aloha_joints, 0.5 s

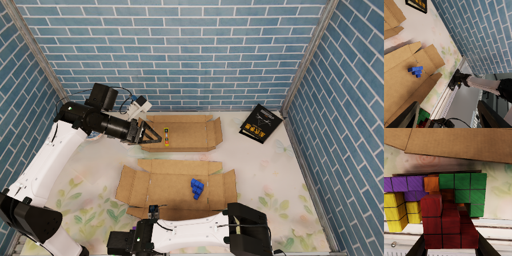R joints 87 108 83 -62 13 83, 59 54 77, 22 4 -97, 6 -100 -3, 53. L joints -21 97 110 -72 54 -7, 296 49 340, 1 -86 -51, -49 -45 75, 73. Camera -119 -62 895, 64 -1 -77, -1 -100 0
[-0.361, 1.692, 1.918, -1.253, 0.934, -0.129, 0.80, 1.514, 1.889, 1.441, -1.074, 0.232, 1.444, 0.59]

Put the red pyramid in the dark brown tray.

[-0.361, 1.692, 1.918, -1.253, 0.934, -0.129, 0.81, 1.516, 1.886, 1.438, -1.102, 0.260, 1.428, 0.52]
